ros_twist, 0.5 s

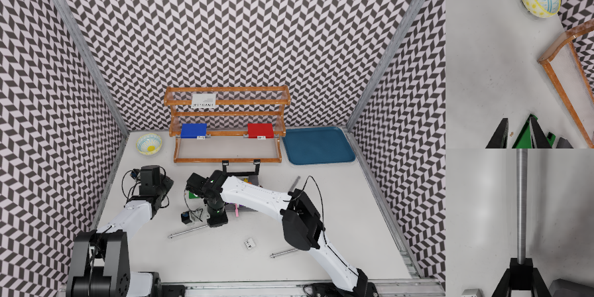R 226 111 52, -9 9 -99, 97 25 -6, 21. L 375 308 87, 72 3 -69, 59 -55 59, 25. Camera -104 64 875, 64 1 -77, -1 -100 -2

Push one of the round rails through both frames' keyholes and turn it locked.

right_twist: {linear: {x: -0.072, y: -0.038, z: 0.050}, angular: {x: -0.04, y: -0.01, z: -0.54}}
right_gripper: {position: 0.000}
left_twist: {linear: {x: -0.052, y: -0.102, z: 0.028}, angular: {x: 0.04, y: -0.20, z: -0.52}}
left_gripper: {position: 0.024}
